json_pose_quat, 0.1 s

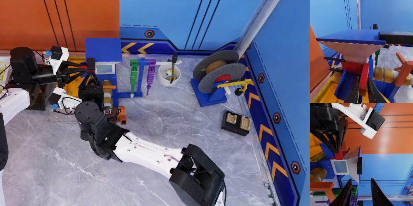R 439 76 256, 100 4 -1, 1 -2 100, 35. L 532 117 181, 27 -96 -8, -96 -27 -1, 16. Camera 6 2 847, 50 -16 -85, -9 -99 14
{"right": {"position": [0.439, 0.076, 0.256], "rotation": [0.483, 0.494, 0.509, 0.513], "gripper": 0.035}, "left": {"position": [0.532, 0.117, 0.181], "rotation": [0.404, 0.585, -0.447, 0.543], "gripper": 0.016}}

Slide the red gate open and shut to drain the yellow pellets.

{"right": {"position": [0.439, 0.076, 0.257], "rotation": [0.484, 0.495, 0.508, 0.512]}, "left": {"position": [0.522, 0.117, 0.181], "rotation": [0.410, 0.589, -0.446, 0.535], "gripper": 0.012}}
